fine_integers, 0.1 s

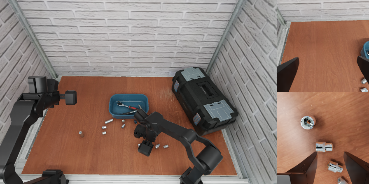R 209 -130 44, 0 0 -100, 90 -44 0, 38. L 351 303 281, 77 -1 -64, -1 -100 0, 86. Camera -115 -58 883, 63 -1 -78, 0 -100 1
20881,-12982,4397,26599,16682,-78,3790,35084,30322,28101,28473,-198,13266,8600

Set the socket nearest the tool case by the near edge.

25285,-15873,5879,25999,17485,-21,3831,35082,30351,28095,28487,-177,13269,8600
